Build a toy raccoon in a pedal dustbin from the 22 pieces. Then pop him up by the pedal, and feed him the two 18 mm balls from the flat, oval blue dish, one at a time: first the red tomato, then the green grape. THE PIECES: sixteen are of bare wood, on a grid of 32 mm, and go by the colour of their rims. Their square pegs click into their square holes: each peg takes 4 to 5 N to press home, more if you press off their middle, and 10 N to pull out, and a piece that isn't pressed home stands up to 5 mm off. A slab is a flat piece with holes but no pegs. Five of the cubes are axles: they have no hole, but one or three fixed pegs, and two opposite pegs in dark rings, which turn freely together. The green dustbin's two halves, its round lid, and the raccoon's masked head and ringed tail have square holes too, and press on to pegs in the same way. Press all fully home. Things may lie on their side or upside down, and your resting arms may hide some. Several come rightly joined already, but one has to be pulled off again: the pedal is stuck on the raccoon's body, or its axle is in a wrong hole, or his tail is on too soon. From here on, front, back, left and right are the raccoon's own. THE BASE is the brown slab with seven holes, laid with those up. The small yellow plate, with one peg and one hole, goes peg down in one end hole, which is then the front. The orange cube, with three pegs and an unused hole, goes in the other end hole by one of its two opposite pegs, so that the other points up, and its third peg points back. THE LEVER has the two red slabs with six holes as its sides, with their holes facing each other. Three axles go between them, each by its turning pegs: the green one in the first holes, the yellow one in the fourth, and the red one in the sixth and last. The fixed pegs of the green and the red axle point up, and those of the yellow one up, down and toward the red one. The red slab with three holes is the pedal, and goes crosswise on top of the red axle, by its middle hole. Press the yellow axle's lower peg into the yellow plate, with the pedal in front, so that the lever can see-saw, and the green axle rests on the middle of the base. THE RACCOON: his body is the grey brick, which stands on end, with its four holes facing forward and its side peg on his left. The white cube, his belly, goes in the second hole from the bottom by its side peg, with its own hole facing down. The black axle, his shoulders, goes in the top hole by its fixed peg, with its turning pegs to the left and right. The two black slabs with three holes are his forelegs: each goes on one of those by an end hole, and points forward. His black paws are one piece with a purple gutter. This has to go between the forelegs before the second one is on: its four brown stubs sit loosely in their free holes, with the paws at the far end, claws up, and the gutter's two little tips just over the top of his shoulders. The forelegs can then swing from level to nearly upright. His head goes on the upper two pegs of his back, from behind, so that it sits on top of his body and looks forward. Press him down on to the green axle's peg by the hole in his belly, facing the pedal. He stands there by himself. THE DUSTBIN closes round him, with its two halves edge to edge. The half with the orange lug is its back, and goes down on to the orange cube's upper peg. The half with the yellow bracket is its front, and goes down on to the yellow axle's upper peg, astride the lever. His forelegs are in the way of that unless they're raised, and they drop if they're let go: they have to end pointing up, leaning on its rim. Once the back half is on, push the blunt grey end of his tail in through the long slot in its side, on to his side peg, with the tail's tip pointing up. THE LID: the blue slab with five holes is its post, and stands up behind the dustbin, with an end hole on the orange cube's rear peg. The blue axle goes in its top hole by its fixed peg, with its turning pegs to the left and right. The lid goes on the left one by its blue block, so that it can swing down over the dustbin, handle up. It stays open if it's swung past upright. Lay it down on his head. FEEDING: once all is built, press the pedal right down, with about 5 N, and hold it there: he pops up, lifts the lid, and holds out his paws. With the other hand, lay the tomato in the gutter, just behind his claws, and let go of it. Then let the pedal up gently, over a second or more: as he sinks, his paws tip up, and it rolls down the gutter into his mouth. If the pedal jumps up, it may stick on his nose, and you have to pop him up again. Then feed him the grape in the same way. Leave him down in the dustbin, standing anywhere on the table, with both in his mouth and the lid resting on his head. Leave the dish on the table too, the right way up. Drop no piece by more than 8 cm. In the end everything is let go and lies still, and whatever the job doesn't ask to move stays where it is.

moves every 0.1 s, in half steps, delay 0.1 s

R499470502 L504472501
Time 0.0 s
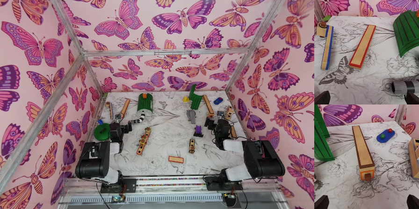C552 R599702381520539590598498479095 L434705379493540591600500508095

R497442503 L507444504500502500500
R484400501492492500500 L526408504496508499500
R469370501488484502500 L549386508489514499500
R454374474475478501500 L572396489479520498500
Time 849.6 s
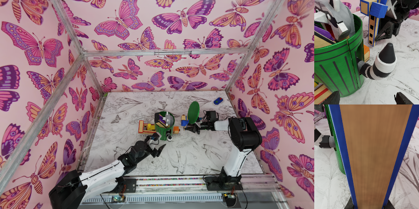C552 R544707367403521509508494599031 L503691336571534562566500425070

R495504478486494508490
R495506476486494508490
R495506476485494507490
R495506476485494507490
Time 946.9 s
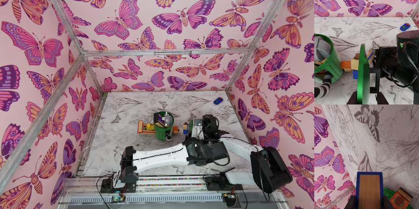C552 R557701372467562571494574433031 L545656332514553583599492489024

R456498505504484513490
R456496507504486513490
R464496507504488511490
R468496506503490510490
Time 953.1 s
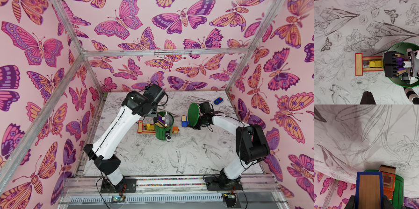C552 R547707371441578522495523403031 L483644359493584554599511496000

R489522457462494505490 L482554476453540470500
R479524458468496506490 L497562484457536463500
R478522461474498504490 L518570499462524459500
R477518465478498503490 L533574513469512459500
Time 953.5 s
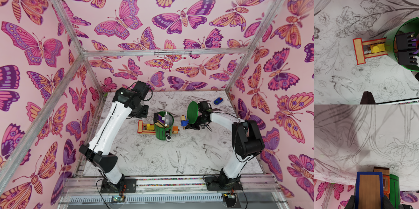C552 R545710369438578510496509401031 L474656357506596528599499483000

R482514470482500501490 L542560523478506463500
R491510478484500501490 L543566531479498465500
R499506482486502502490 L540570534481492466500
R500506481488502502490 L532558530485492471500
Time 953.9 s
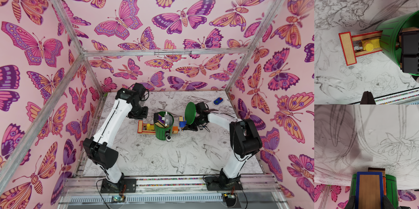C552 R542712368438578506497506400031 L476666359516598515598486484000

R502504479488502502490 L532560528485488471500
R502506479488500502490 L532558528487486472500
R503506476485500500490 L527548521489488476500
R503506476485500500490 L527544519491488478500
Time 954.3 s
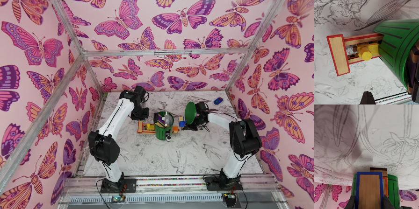C552 R542712368437578507497507400031 L478678363523597506597477493000

R503506476485500500490 L526538517494490479500
R503506476485500500490 L522538512494490479500
R503506476485500500490 L520536511494492481500
R503506476485500500490 L519530509495494483500
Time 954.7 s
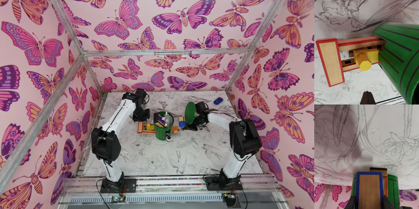C552 R542712368437578507497506400031 L480685365526596503596474499000

R504506478487500500490 L517522509495494485500
R503504482490500501490 L517520507497496484500
R503502489494500500490 L516516504497496484500
R501502491 L515516502495496485500
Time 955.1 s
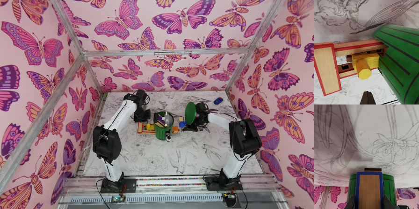C552 R542712366437578504497502400031 L481689366528596502596472501000

R502502493 L513514502496496487500
R503502495 L513518502496496487500
R503502495 L513516500496498487500
R503502495 L512512498496498487500
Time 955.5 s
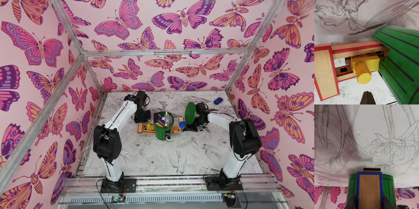C552 R542712366437578503497502400031 L481691366529596502596471503000

R503502495 L513504500498498486500
R503502495 L510502499498498488500
R503502495 L510502499496500489500
R503502495 L510502497496500489500
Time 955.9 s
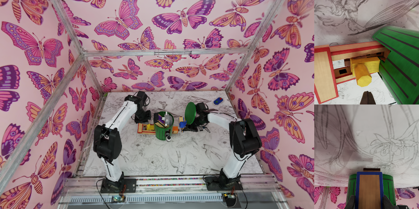C552 R542712366437578503497502400031 L482691366529596502596471503000

L510502497496500489500
L510500497498500488500
L510500497498500488500
L510500497498500488500
L510500497498500488500
L510500497498500488500
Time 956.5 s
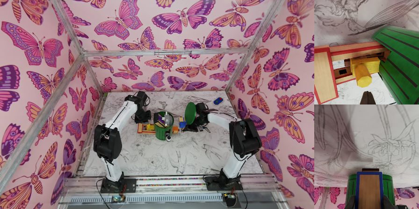C552 R542712366437578502497501400031 L482692366529596501596471503000

L508498498499500490500
L506496500500500492500
L504494501
L502494499
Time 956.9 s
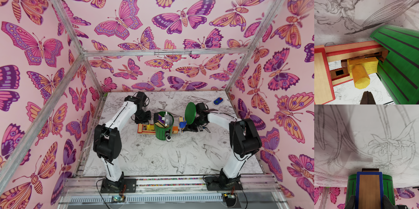C552 R542712366437578502497501400031 L483692366533594500594467504000

L502494499
L500496500
L500496500
L500496500
L500496500
L500496500
L500496500
L500496500
L500496500
R498500499 L500502500
R493500498 L501508502499502498500
R491500499 L501514502
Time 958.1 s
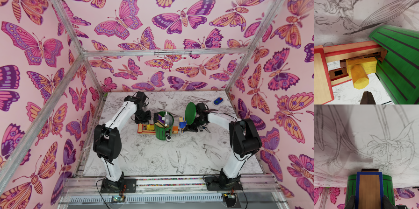C552 R542713365437578502497501400031 L483692366534594500594466504000

R489500499 L501518504
R485500500 L501522504
R484500501 L501522504
R486500502 L494534495493504504500
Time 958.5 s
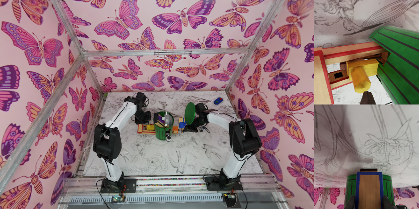C552 R541713365437578502497500400031 L483694366535594500594465505000

R491500505 L488544487488502508500
R494500506 L482550482485502511500
R494500506 L485544484487502512500
R494500506 L481550479484504515500
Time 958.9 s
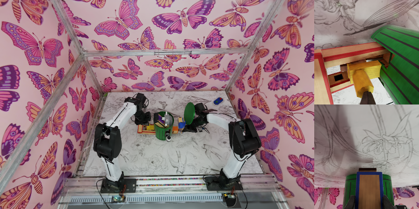C552 R541713364437578501497499400031 L482696366535594499593465505000

R494500506 L478556475482504518500
R494500506 L475562472481504518500
R494500506 L472566471477504522500
R495500506 L471570467475504522500
R497500505 L468576464474504525500
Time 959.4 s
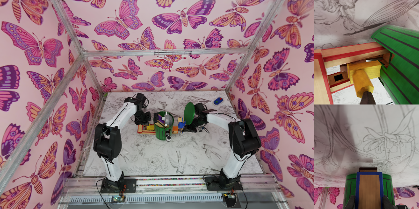C552 R540712365437578502497500400031 L482696366535594499593465505000

R501502502 L466580464474504525500
L466580464474504525500
L466580464474504525500
L466580464475504527500
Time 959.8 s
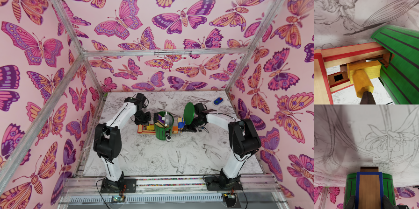C552 R540712365437578502497501400031 L482696366535594499593465505000

L466580464475504527500
L466580464475504527500
L466580464475504527500
L466580464475504527500
L466580464475504527500
L466580464475504527500
R503500503 L466580464475504527500
R506500505500502500490 L466580464475504527500
R499500502 L466580464475504527500
R494500500501500502490 L466580464475504527500
R492498500 L466580464475504527500
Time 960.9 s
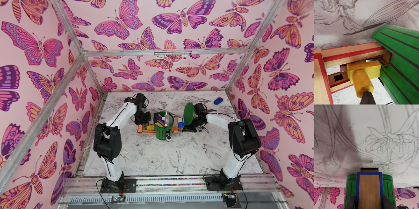C552 R540713365437578502497501400031 L482696366536593499593465505000

R489498499 L466580464475504527500
R487496500 L466580464475504527500
R488496502499500502490 L466580464475504527500
R490496501 L466580464475504527500
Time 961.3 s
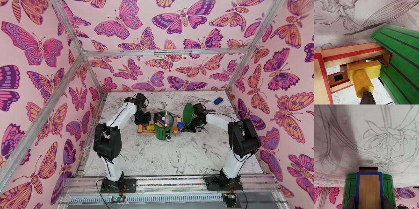C552 R538713365437578502497501400031 L482696366536593499593465505000

R490496501 L466580464475504527500
R490496503 L466580464475504527500
R490496503 L466580464475504527500
R490496503 L466580464475504527500
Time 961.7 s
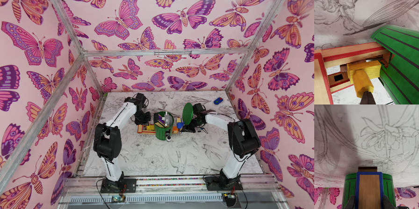C552 R538713364437578502497500400031 L482696366536593499593465505000

R490496503 L466580464475504527500
R490496503 L466580464475504527500
R492494502 L466580464475504527500
R492494502502496506490 L466580464475504527500
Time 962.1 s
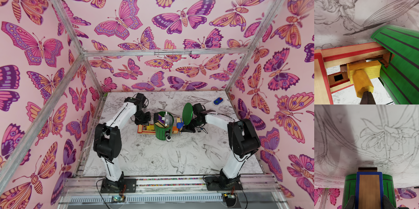C552 R538713364438578502496500400031 L482696366536593499593465505000

R492492502502496506490 L466580464475504527500
R490492503502498506490 L466580464475504527500
R490492503502498506490 L466580464475504527500
R492492502502498506490 L466580464475504527500
R492490502502498506490 L466580464475504527500
R492490502502498506490 L466580464475504527500
R490490503502496506490 L466580464475504527500
R492492502502498506490 L466580464475504527500
R492490502502498506490 L466580464475504527500
R490490503502496506490 L466580464475504527500
R492490502502498506490 L466580464475504527500
R490490503502496506490 L466580464475504527500
R490490503502498506490 L466580464475504527500
R492490502502498506490 L466580464475504527500
R492490502502498506490 L466580464475504527500
R490490503502496506490 L466580464475504527500
R490490503502498506490 L466580464475504527500
R490490503502498506490 L466580464475504527500
R492490502502498506490 L466580464475504527500
R490490503502498506490 L466580464475504527500
R488484508504496507490 L466580464475504527500
R485478511507496510490 L466580464475504527500
R482472516510494512490 L466580464475504527500
R479466521510494514490 L466580464475504527500
R479466521510494514490 L466580464475504527500
R479466521510494514490 L466580464475504527500
R479466519512494513490 L466580464475504527500
R479466519512494513490 L466580464475504527500
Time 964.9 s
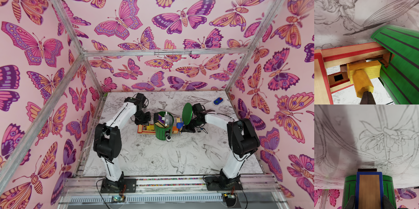C552 R538713364438579501496499400031 L482696366536593499593465505000

R481468518510494514490 L466580464475504527500
R481468518510494514490 L466580464475504527500
R480470517510494514490 L466580464475504527500
R480472517510496514490 L466580464475504527500
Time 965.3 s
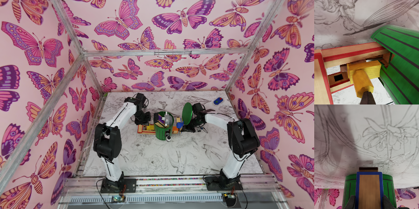C552 R538713365438578502497500400031 L482696366536593499593465505000

R481474514510496512490 L466580464475504527500
R488474514508498512490 L466580464475504527500
R490476514507498510490 L466580464475504527500
R490476514507498510490 L466580464475504527500
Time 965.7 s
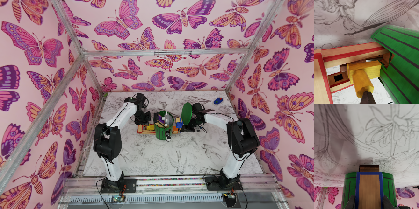C552 R536713365437578501498500400031 L482696366536593499593465505000

R490474514507498510490 L466580464475504527500
R490474514507498510490 L466580464475504527500
R490474514507498510490 L466580464475504527500
R490474514507498510490 L466580464475504527500
R490474514507498510490 L466580464475504527500
R491476513507498510490 L466580464475504527500
R484480509505498509490 L466580464475504527500
R478484503503498510490 L466580464475504527500
R466480500502494512490 L466580464475504527500
R460476498503492516490 L466580464475504527500
R458476498503492516490 L466580464475504527500
R453470496504490520490 L466580464475504527500
R448464495505490524490 L466580464475504527500
R444458494506488525490 L466580464475504527500
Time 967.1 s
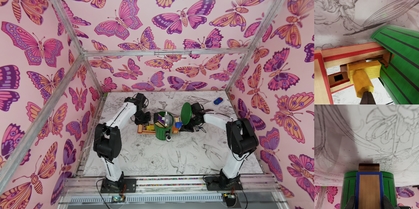C552 R535712365436577501499500400031 L482696366536593499593465505000

R439454493507486529490 L466580464475504527500
R439454493507486529490 L466580464475504527500
R439454493506486527490 L466580464475504527500
R439454493506486527490 L466580464475504527500
R439454493506486527490 L466580464475504527500
R440454495506486527490 L466580464475504527500
R439454493506486527490 L466580464475504527500
R439454493506486527490 L466580464475504527500
R439454493506486527490 L466580464475504527500
R439454493506486527490 L466580464475504527500
R439454493506486527490 L466580464475504527500
R439454493506486527490 L466580464475504527500
R439454493506486527490 L466580464475504527500
R439454493506486527490 L466580464475504527500
R439454493506486527490 L466580464475504527500
R451462498505488524490 L466580464475504527500
R465470500506490519490 L466580464475504527500
R475478501505494515490 L466580464475504527500
R486486502503496510490 L466580464475504527500
R486486502503496510490 L466580464475504527500
R492492502502498506490 L466580464475504527500
R499494502501500504490 L466580464475504527500
R503496503 L466580464475504527500
R507500502500502500490 L466580464475504527500
R511502503499502498490 L466580464475504527500
R516504504499504496490 L466580464475504527500
R520508502498504494490 L466580464475504527500
R521510502498506492490 L466580464475504527500
R521510500498504492490 L466580464475504527500
R519510500498504492490 L466580464475504527500
R519510500498504492490 L466580464475504527500
R519510500498504492490 L466580464475504527500
R519510500498504492490 L466580464475504527500
R519510500498504492490 L466580464475504527500
R519510500498504492490 L466580464475504527500
R519510500498504492490 L466580464475504527500
R519510500498504492490 L466580464475504527500
R519508500498504492490 L466580464475504527500
R517508501498504492490 L466580464475504527500
R517508501498504494490 L466580464475504527500
R510506499499502496490 L466580464475504527500
R506506498499500496490 L466580464475504527500
R503504497499500498490 L466580464475504527500
R501504496 L466580464475504527500
R501504496 L466580464475504527500
R501504496 L466580464475504527500
R503504495 L466580464475504527500
R501504496 L466580464475504527500
R501504496 L466580464475504527500
R501504496 L466580464475504527500
R503504495 L466580464475504527500
R503504495 L466580464475504527500
R503504495 L466580464475504527500
R503504495 L466580464475504527500
R503504495 L466580464475504527500
R503504495 L466580464475504527500
R501504496 L466580464475504527500
R501504496 L466580464475504527500
R501504496 L466580464475504527500
R501504496 L466580464475504527500
R503504495 L466580464475504527500
R503504495 L466580464475504527500
R501504496 L466580464475504527500
R501504496 L466580464475502527500
R501504496 L466580464475502527500
R501504496 L466580464475504527500
R501504496 L466580464475504527500
R501504496 L466580464475504527500
R501502496 L466580464475504527500
R501504496498498501526 L466580464475504527500
R501504496498498501526 L466580464475504527500
R501502496498498501523 L466580464475504527500
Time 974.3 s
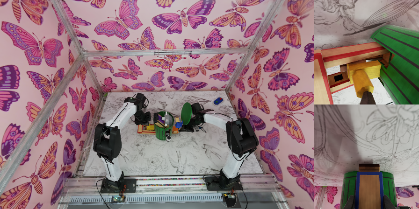C552 R535713365437577501499501400044 L482696366536593499593464505000

R498502494 L466580464475504527500
R498502494 L466580464475504527500
R498502494 L466580464475502527500
R498502494 L466580464475504527500
R498502494 L466580464475504527500
R498502494 L466580464475504527500
R498502494 L466580464475502527500
R501498496 L475564474479502521500
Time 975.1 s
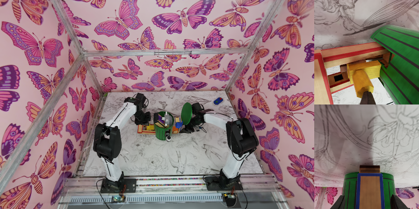C552 R536713365437578501499501400055 L482696366536593499593464505000

R504496499499500502500 L483548486486502515500
R508492498 L489534493491502511500
R508486500 L496520499495502506500
R503486497 L495522497494502508500
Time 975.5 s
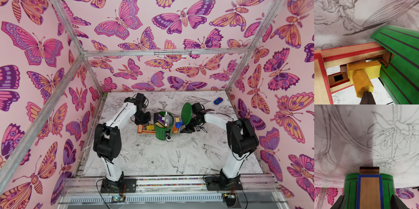C552 R537713365438578501499500400056 L482696366536593499593464505000

R505478496 L501510502497502505500
R508470498 L504498507502502501500
R512462498 L504492507
R513456502 L502488508
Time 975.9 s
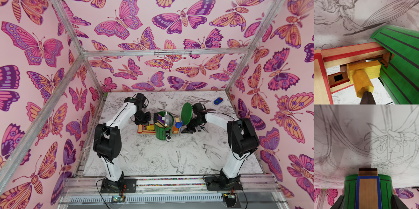C552 R539713365438578500499499400056 L482696366536593499593464505000

R512452505 L504478505
R510450505504498505500 L503472503
R504458507504498505500 L502478501
R497464505506498505500 L500486500
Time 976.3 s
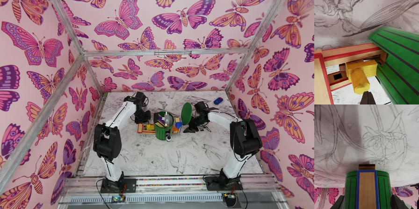C552 R542710364438579500498498400056 L483693367536593500593464505000

R495472504506498505500 L499494498
R493474504506498505500
R494474506506500505500
R494476506506500505500
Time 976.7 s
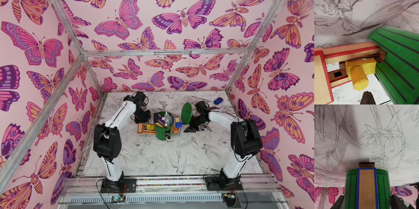C552 R543709364438579499499498400056 L483692367536593500593464505000

R492476507506500505500
R492476507506500505500
R492476507506500505500
R492476507506500505500
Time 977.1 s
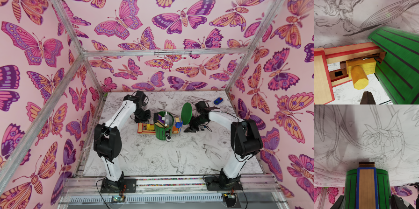C552 R543709364438579499499498400056 L482692367535594500594465505000

R492476507506500505500
R494478506504500505500
R494484506
R495492504
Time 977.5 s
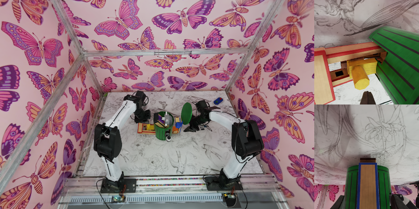C552 R543707365437578501499500400056 L482692367535594499594465505000

R496496501
hold
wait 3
R517488516510496497479 L493478485498496507536
R538480530519492494479 L484458469496492514536
